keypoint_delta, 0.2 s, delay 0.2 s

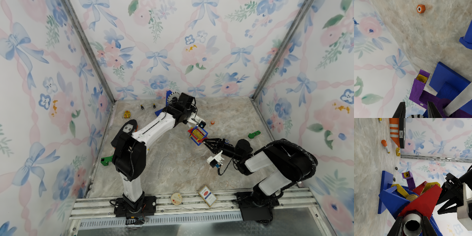R 166 712 397, -89 4 45, -6 -100 -3, 21. L 85 637 546, 39 66 64, -50 73 -45, 24. Camera 859, 1 78 62, 100 -1 0

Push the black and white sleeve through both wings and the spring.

R499505494504472512507515514 L500500500502497502498504498
